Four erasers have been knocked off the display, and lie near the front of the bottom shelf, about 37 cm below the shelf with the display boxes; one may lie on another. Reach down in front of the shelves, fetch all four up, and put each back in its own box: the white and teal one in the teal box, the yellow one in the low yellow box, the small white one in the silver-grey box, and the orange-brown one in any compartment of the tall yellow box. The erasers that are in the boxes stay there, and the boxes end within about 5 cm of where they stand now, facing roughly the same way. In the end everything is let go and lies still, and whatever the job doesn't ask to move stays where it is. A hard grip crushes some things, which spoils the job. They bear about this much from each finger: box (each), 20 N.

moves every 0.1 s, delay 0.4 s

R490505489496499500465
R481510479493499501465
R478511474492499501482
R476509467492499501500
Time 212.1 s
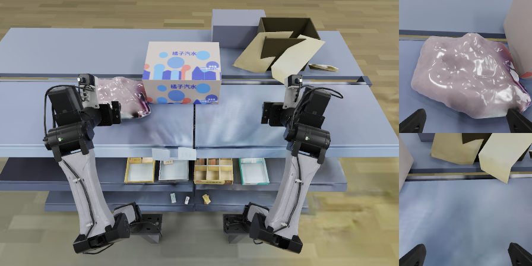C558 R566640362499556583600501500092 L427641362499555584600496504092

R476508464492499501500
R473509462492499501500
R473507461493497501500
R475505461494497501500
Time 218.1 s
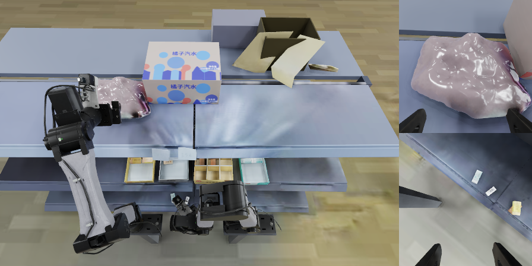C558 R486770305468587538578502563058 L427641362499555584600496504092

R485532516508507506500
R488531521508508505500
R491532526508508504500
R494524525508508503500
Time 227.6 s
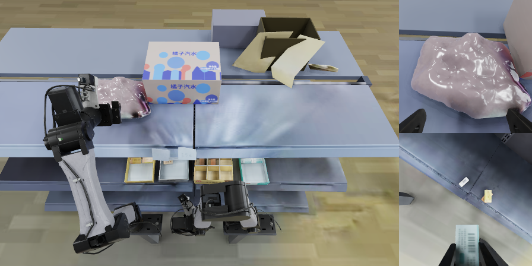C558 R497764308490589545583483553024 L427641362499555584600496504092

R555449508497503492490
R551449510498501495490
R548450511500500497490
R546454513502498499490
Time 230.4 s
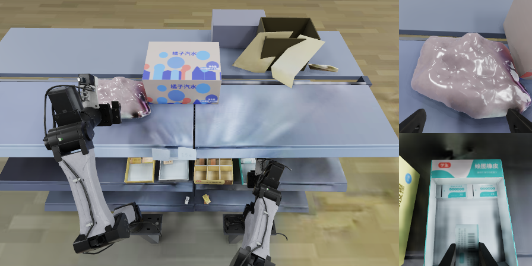C558 R565730341503577563600496500024 L427641362499555584600496504092

R500490517512494500490
R498487516512493500490
R496486516512493499490
R494486515512493499490
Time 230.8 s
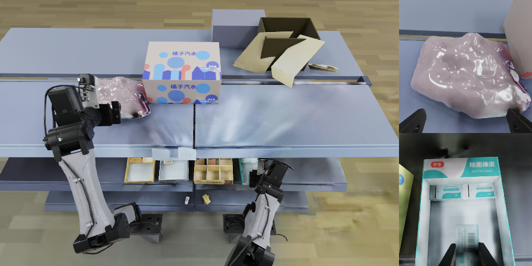C558 R567732342502578563600499499024 L427641362499555584600496504092

R494485515512493499490
R494486515512493499490
R494486514512493499490
R494488513510494499490
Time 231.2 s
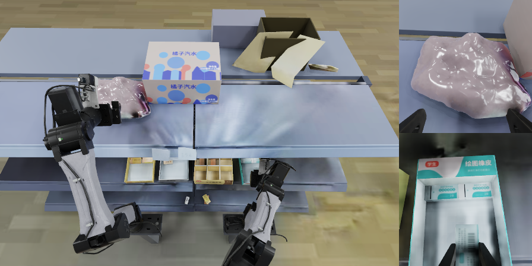C558 R569732343502578563600500498024 L427641362499555584600496504092

R496490510508496499490
R497492507505497499490
R498495504503498500490
R499499501
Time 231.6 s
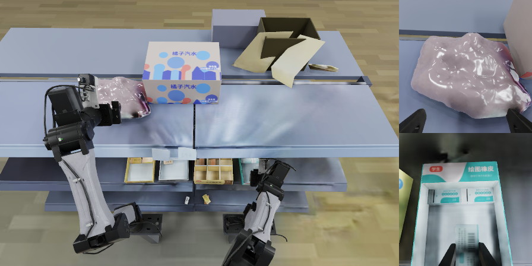C558 R568732344500576566600500501024 L427641362499555584600496504092

hold
hold
hold
hold
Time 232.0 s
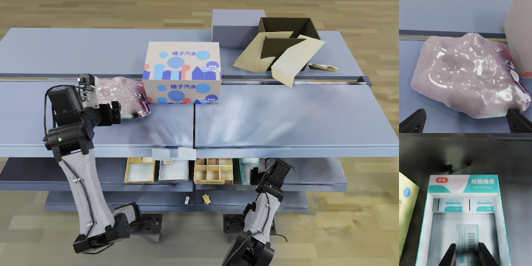C558 R567729346498571570600499504024 L427641362499555584600496504092

R500507502497501500490 L511503490498502499477
R499512505495501500490 L523505480495503498477
R499516508493502500490 L532508471493504497488
R502518507493504499490 L535507463492505497500
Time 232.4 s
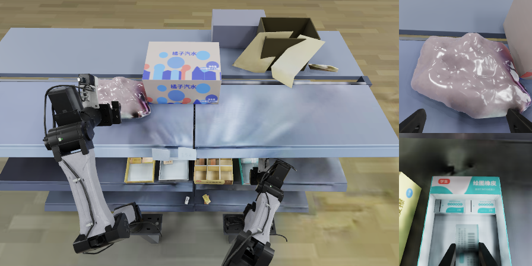C558 R567729347497571570600499504024 L427641362499555584600496504092

R506516506495506498490 L531506459493504497500
R508514506496507498490 L529505459493503497500
R509508505498507498490 L518503469495501498500
R508507504498506498490 L516502469495501497500
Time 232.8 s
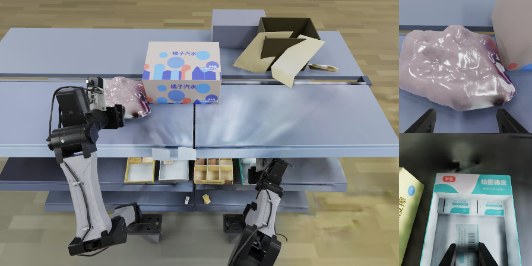C558 R564733348494575566600501509024 L436643357507559581600494496070

R508507502499505498490 L516502468495502497500
R506510501498505499490 L524502463495505496500
R505509499498505499490 L525502458495507496500
R505505500498504499490 L521503457494506495500
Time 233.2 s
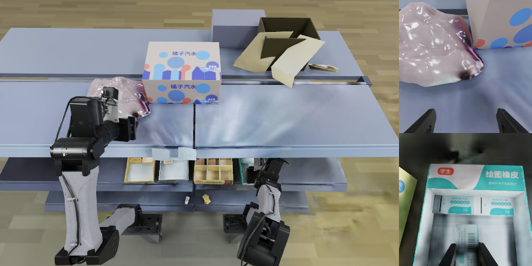C558 R565737349495577563600500507024 L445645348514563576599490489070

R506502500499504499490 L517504459494505495500
R505502500499504499514 L515508461493506495500
R505502499499504499511 L515511462492506495500
R505502499498504499509 L510512468492504496500
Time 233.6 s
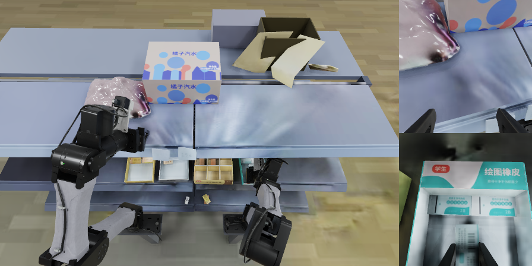C558 R565739350496578563600500506024 L456646339526567570596486477070

R500498493498502501500 L510520470490504497500
R495493488498500503500 L509526473489503499500
R492490485498498504500 L510528474488504500500
R490487481499497505500 L510529476489503501500
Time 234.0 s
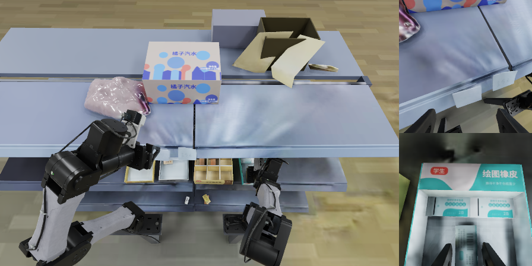C558 R566739350497578563600499505035 L466648324544568559589477460070

R489486480500497506500 L509529479491502502500
R488483480502496506500 L512532478491504503500
R488487484501495505500 L507522487495501502500
R490484485501496504500 L509521490496499501500
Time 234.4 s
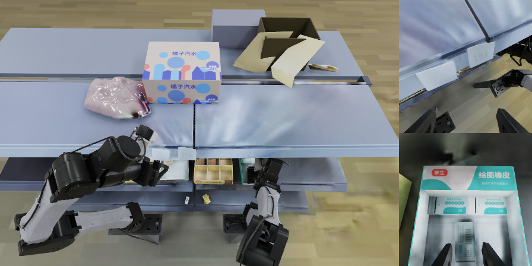C558 R566736348498576565600499504035 L472654315551573546584471453070

R493479486502497502500 L514522489497500500500
R497472486503499500500 L518528486496502501500
R496476489503498500500 L515520491
R492484487499498501500 L516520493497499499500
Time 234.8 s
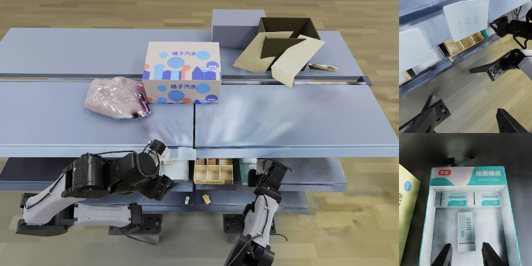C558 R565732344497573568600501503035 L476665307550581532581470449070

R490493483496498502500 L519523491497500500500
R490493481496499501500 L522531487497502502500
R493493485497499500500 L518523489497502501500
R493494489497498501500 L520526491497501501500
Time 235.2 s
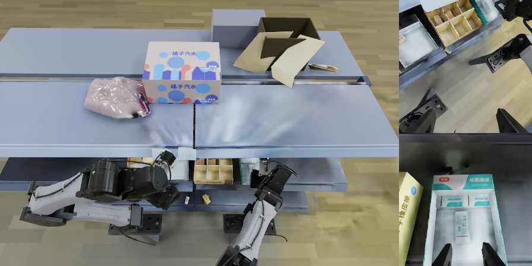C558 R567725341501570572600499500035 L481674302548584525580471447070

R494496493497498501500 L521529491496500501500
R495495495 L522538488496501503500
R496494496 L518528490496501502500
R497493496 L518528491496501501500
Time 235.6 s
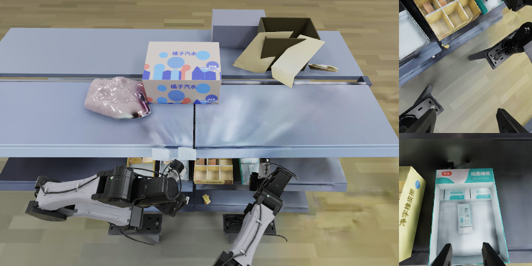C558 R566724338502571570600499499035 L485683299545587522579472446070

R497494497 L519530492496500501500
R498497498 L519539491495500503500
R498500499 L515529492496500502500
L516530493496500501500
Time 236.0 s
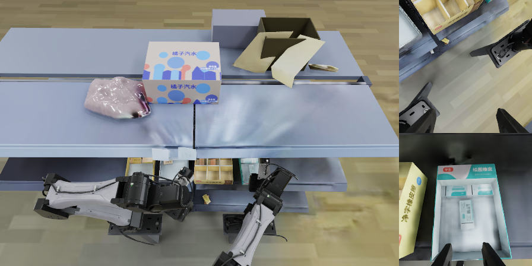C558 R565724337501572569600499499035 L490693297540590519580476446070

L517533493496500501500
L517540493496499502500
L514531494496499501500
L514531495496499501500
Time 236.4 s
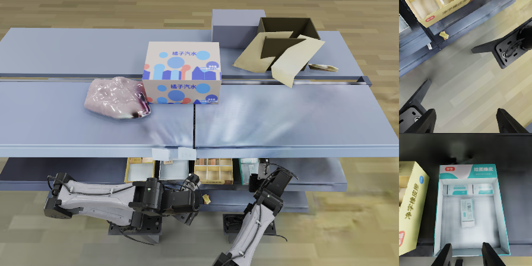C558 R565723336501573568600499500035 L494704295535592516582478447070

L514532496496499500500
L514541496496498502500
L510533497497498502500
L511532498497498500500
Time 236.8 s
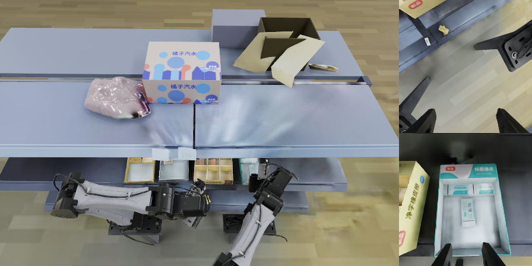C558 R565723336500573568600499500035 L498715294532594514583479448070

L512533499497498499500
L510543499496497501500
L508533500497497501500
L509532500497497500500
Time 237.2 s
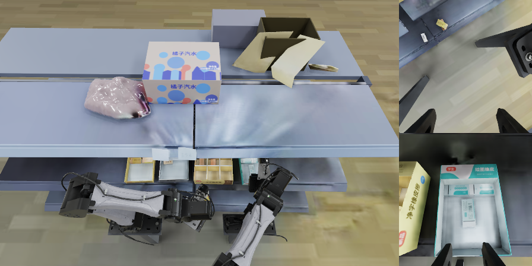C558 R564723336500573569600499501035 L501726293529595512583481448070

L510534500497496499500
L507544501497496501500
L504535501497496501500
L506532501497496499500
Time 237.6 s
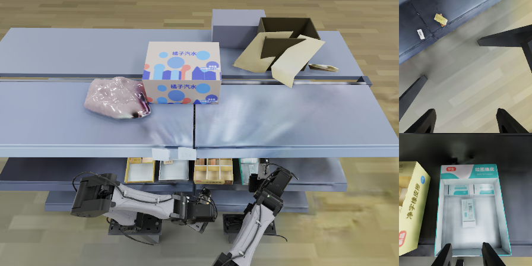C558 R564723336500573569600499501035 L503738293527596511585482450070

L508534502497496498500
L504544502498495500500
L500534502498496501500
L502532503499495499500
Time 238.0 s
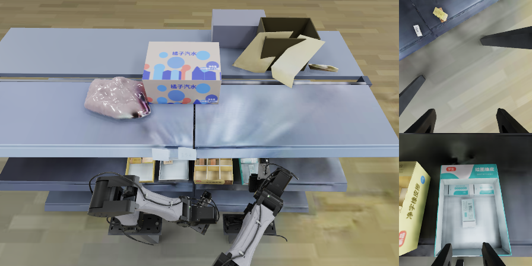C558 R564723336500573569600499501035 L504749293524597510586483452070

L504533504499494498500
L500544506500493500500
L496535505500494501500
L498532509502493500500
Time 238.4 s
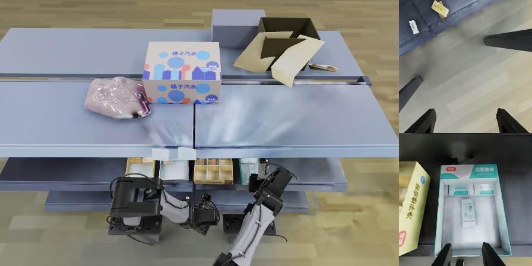C558 R564723336500573569600499501035 L505761294523597509588484455070

L500533512504492499500
L497542516505491500500
L497532516505492500500
L501527522507490498500
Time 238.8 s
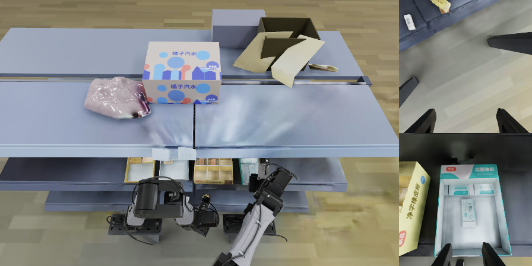C558 R564723336500573569600499501035 L504772294520597509590485458070

L505525528509489497500
L501533534510488500500
L498526529509490501500
L498524531510489501500
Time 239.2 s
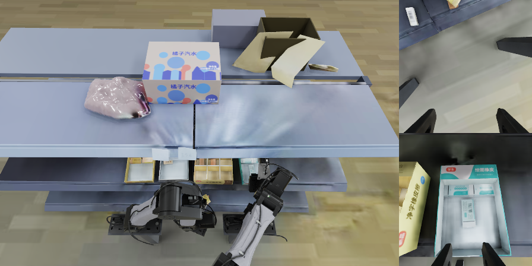C558 R564723336500573569600499501035 L502784297518598512593488464070

L497524535511487501500
L495529541513485503500
L491522533511488504500
L494521533512487505500
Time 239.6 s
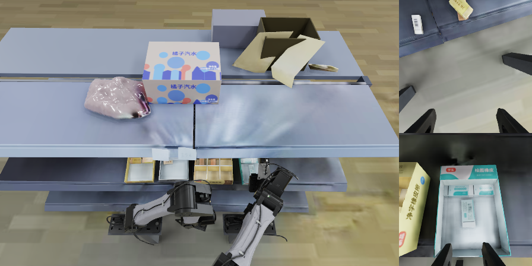C558 R565723336500573569600499501035 L502793304516597519596490473070

L497521536513486505500
L496524538513485506500
L494524540514483508500
L492524539515482510500
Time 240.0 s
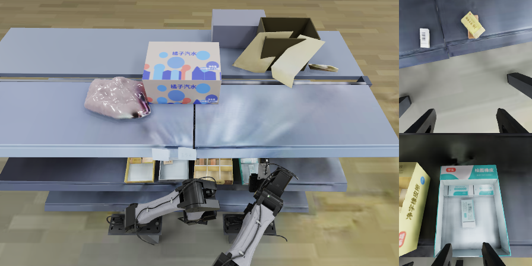C558 R565723336500573569600499501035 L503800312513595528598492483070

L489521531513484511500
L488519529513484511500
L485518526512485512500
L485518525512485512500
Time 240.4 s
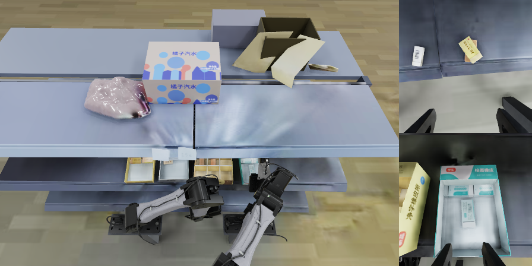C558 R565723336500573569600499501035 L511808324510591540599490497070

L480513520509488512500
L477511516509490512500
L476510514508491513500
L479511514508491512500
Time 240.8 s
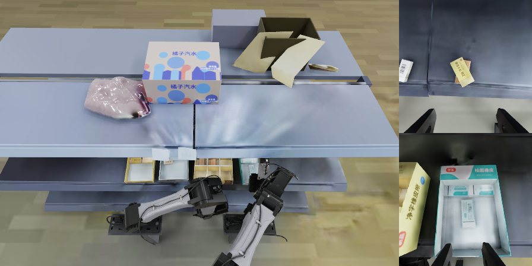C558 R565723336500573569600499501035 L517813332505587550599489509070

L479510512507492511500
L478508511507493511500
L476508510506493512500
L477509510506493512500
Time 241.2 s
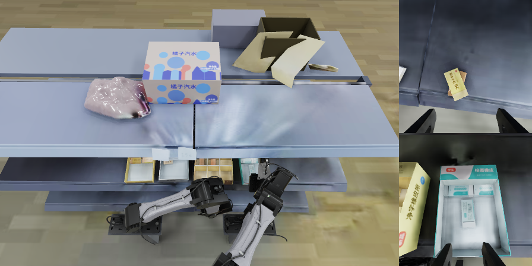C558 R565723336500573569600499501035 L520816335500584554598490516070

L477508510506494511500
L476507509506495511500
L473506507505496511500
L473506505504496511500
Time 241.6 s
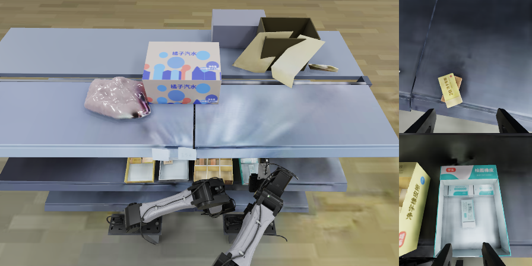C558 R565723336500573569600499501035 L522817337497582557597490520070

L473505505503497511500
L474504505503497511500
L475504504503498510500
L475504504503498510500
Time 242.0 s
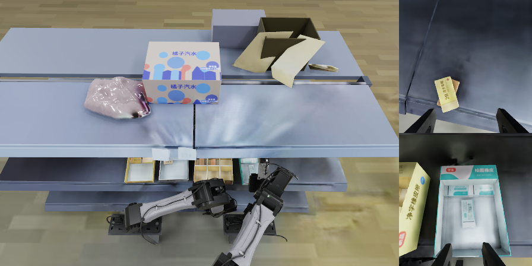C558 R565723336500573569600499501035 L522818338495581558597490523070

L478504503503498509500
L483503502502499507500
L491500501501499504500
L497499501
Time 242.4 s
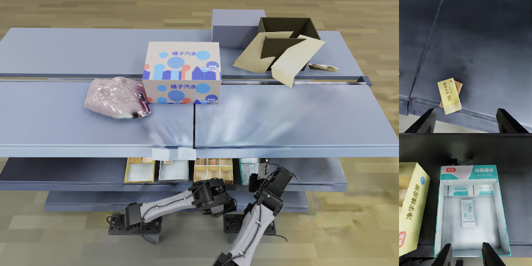C558 R565723336500573569600499501035 L521818339493580559597492524070

hold
L502499500
L503499500
L503499500
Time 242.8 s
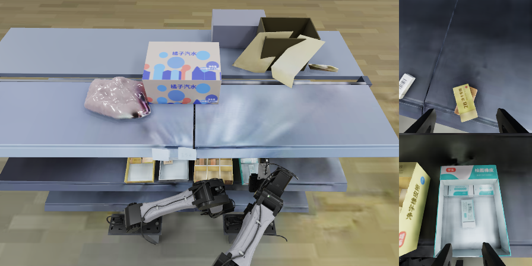C558 R565723336500573569600499501035 L516819340486578560597498525070

L502499500
L502499500
L502499500
L502499500
hold
L502500500
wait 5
L501504501500499500500
L501509501501497500500
L499514502501496500500
L490520501501495503500
L482523499501495505500
L481521499501496506500
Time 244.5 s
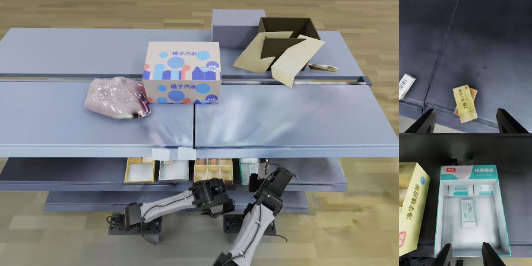C558 R565723336500573569600499501035 L518819340487578561596496526070

L484515500502497505500
L486512500502497504500
L488511501502498504500
L488512501502498504500
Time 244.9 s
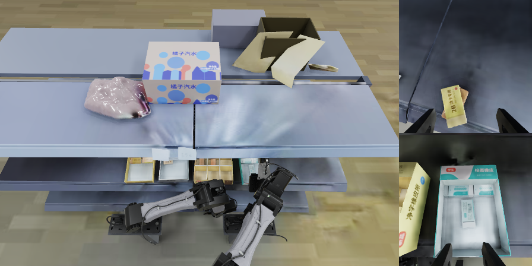C558 R565723336500573569600499501035 L519825341485578560595495530070

L486513500501498505500
L486512499501499505500
L485510499501499505500
L486507499501500504500
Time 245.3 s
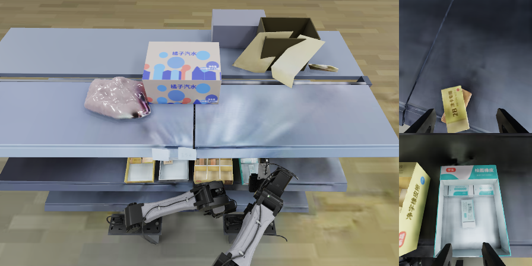C558 R565723336500573569600499501035 L519827341484578561595494532070

L487505499501500504500
L488505499501500504500
L488505499501500504500
L488504500501500504500
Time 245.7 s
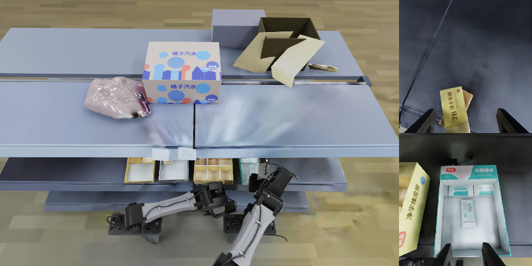C558 R565723336500573569600499501035 L518829341483578561594495533070

L489504499501500504500
L492502499
L495501500
hold
hold
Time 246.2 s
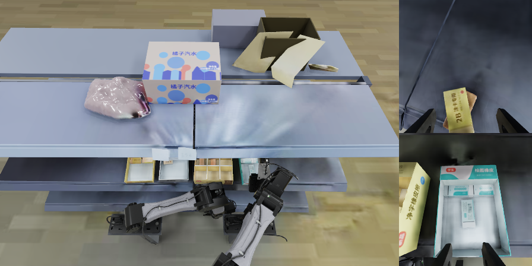C558 R565723336500573569600499501035 L516830341481577561594497533070

hold
L501500500500500499460
L501500500500500499460
L501500500500500499460
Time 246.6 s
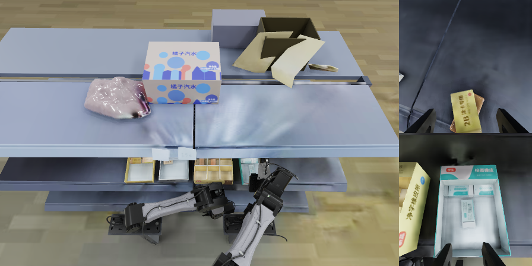C558 R565723336500573569600499501035 L515830341480576561594498533070

L501500500500500499469
L501500499500500499474
L501500500500500499474
L501500499500500499474
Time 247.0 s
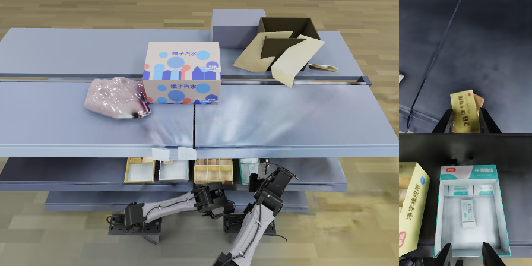C558 R565723336500573569600499501035 L515830341480576562594498533027

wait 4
L505487499498503498490
L510474498496506497490
L507464492492512498490
L512457488488517497490
L520458485486520494490
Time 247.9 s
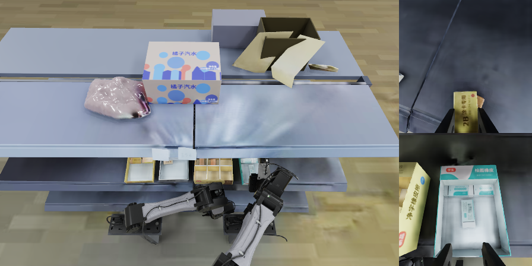C558 R565723336500573569600499501035 L515830341481576562594498533026

L520464481485522493490
L516471477485523494490
L511475473484524495490
L511474470484524495490
